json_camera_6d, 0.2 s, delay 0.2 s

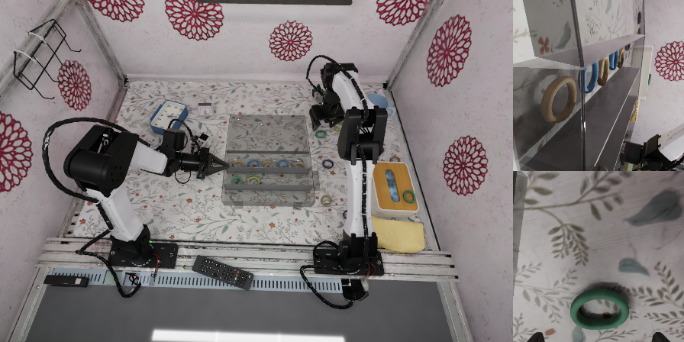R 247 -166 1006, -1 50 87, 97 -20 12, 62. L -106 -17 909, 94 10 32, 32 -49 -81, 0. Camera 831, 0 -50 -86
{"right": {"position": [0.247, -0.166, 1.006], "rotation": [-0.236, -0.842, 0.485, 0.972, -0.200, 0.125], "gripper": 0.062}, "left": {"position": [-0.106, -0.017, 0.909], "rotation": [-0.078, -0.865, 0.495, 0.323, -0.492, -0.809], "gripper": 0.000}}

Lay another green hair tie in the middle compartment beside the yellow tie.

{"right": {"position": [0.249, -0.163, 1.010], "rotation": [-0.253, -0.831, 0.496, 0.967, -0.218, 0.129], "gripper": 0.063}, "left": {"position": [-0.110, -0.012, 0.917], "rotation": [-0.093, -0.855, 0.510, 0.351, -0.507, -0.787], "gripper": 0.000}}
